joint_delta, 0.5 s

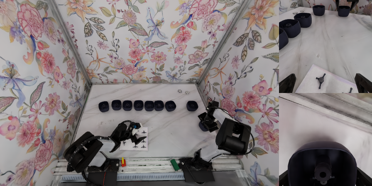R joints -24 93 54 -43 12 45, 257 -453 47, 5 -24 -97, -94 -33 3, 95. L joints -37 80 8 47 28 11, 200 51 84, 36 -86 -36, -92 -38 1, 96. Camera -126 75 910, 64 -1 -77, -2 -100 0

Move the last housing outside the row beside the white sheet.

R497500510498491495477 L500500500500500500501
